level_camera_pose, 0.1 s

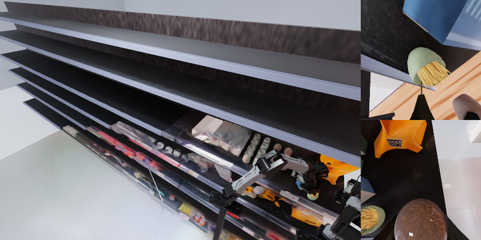R 934 978 587, 43 71 55, 79 0 -62, 52. L 820 1018 636, 47 86 -19, 86 -39 33, 0. Camera 1094, 0 59 81, 100 0 0
R733744397543571555579500438052 L705755409547586481586461533000

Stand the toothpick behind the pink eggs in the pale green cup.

R733744397543571555579500438042 L705755409547586481586461533016
